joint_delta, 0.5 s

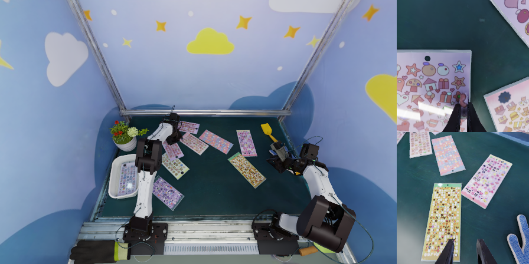R joints -26 73 49 -38 -41 -50, 304 -322 151, 61 44 -66, 58 -82 -1, 28. L joints -11 138 113 -51 -4 -40, 515 211 17, 26 1 -97, 47 -87 12, 9. Camera -123 65 893, 64 -1 -77, 0 -100 1

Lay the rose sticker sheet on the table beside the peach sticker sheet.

R500500500500500500499 L507553611446504493493
